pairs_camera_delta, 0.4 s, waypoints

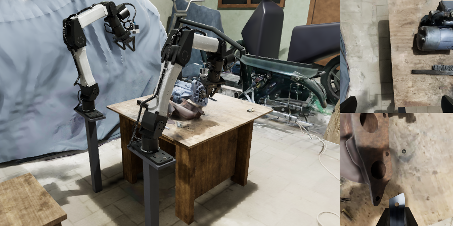R 186 -85 1333, -11 79 61, 94 -11 32, 17. L -229 -358 1565, 38 72 57, 64 24 -73, 94. Camera 509, 0 -94 -35

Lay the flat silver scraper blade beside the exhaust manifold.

R: position x=+40 y=+43 z=+27 rotation rx=+0.8 ry=+5.9 rz=+3.0 grip=-17 | L: position x=+0 y=+0 z=+0
